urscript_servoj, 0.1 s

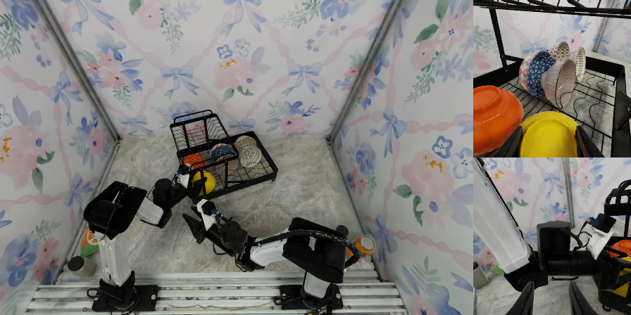R joints 66 98 34 66 13 10, 215 98 195, 59 81 2, 79 -58 -19, 36. L joints -19 115 37 70 19 0, 427 98 101, 78 -61 -14, -61 -79 7, 51. Camera -125 -42 895, 64 -2 -77, -1 -100 2
servoj([1.1590, 1.7093, 0.5892, 1.1453, 0.2266, 0.1796]) # right
rq_move(157) # right
servoj([-0.3334, 2.0065, 0.6411, 1.2178, 0.3247, -0.0069]) # left
rq_move(114) # left

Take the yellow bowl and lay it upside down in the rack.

servoj([-0.3311, 1.9705, 0.6188, 1.1852, 0.3309, -0.0053]) # left
rq_move(227) # left
